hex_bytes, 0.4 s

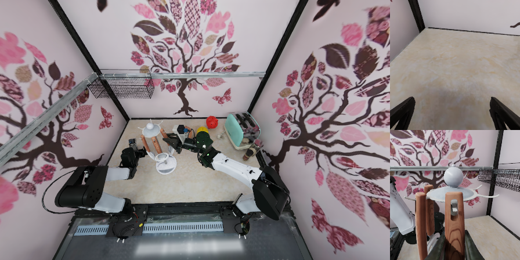R -138 452 328, -96 -13 23, 24 -2 97, 23. L -405 715 435, -19 37 91, 98 2 20, 95. Camera 799, 0 77 64, 100 0 0

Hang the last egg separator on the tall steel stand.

8057FF8028108047F08E5800800800800800800000
